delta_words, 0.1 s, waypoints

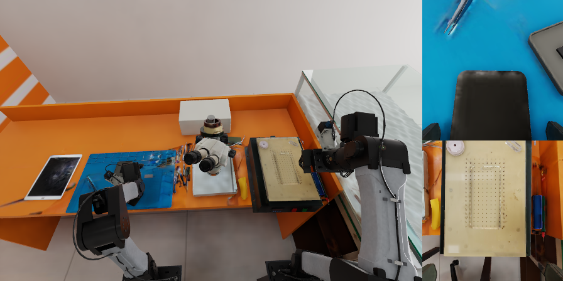R 323 534 334, -2 88 47, 100 1 2, 92. L -424 819 379, -65 70 28, 40 1 92, 92. Camera 841, -2 78 63, 100 2 0

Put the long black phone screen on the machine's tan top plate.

R right 0 L left 7 down 12 away 2 tipnear 1 cw 2 tipright 1
